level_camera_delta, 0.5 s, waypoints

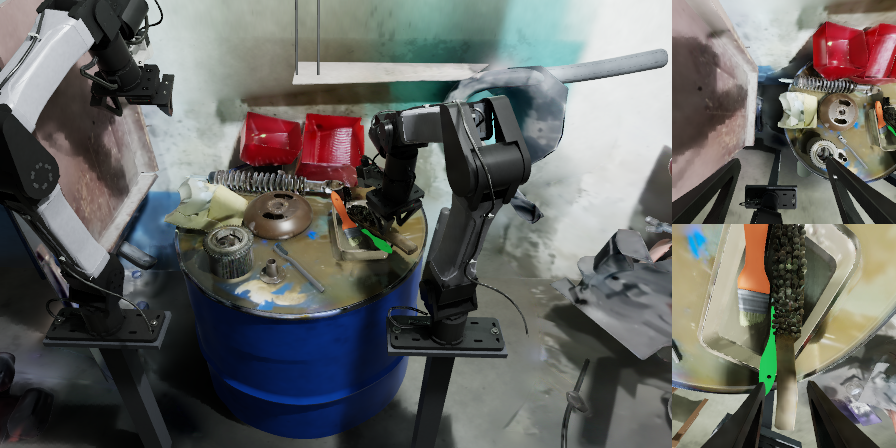R 113 707 842, -4 99 9, 82 -2 57, 45. L -361 471 899, 1 89 46, 100 0 -2, 92. Camera 790, 0 64 77, 100 0 0

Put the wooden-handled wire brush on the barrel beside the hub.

R501522498489500496488 L500500500
